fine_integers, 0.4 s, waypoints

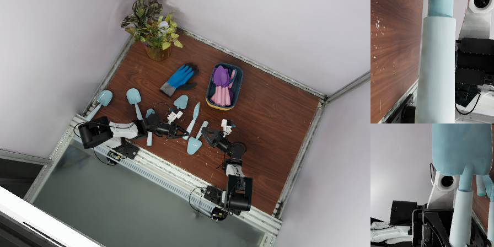R 242 -62 189, 16 99 -1, -2 0 -100, 52. L 193 12 153, 26 -95 -17, 8 -15 98, 24. Camera -36 -100 1482, 20 10 -97, 46 -89 0
24184,-6162,18865,-15728,1371,-1124,5154,19302,1173,15274,17242,2636,1689,2442

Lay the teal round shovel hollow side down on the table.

24185,-6161,18845,-15733,1380,-1115,5212,19925,720,18427,15752,2297,2116,1744
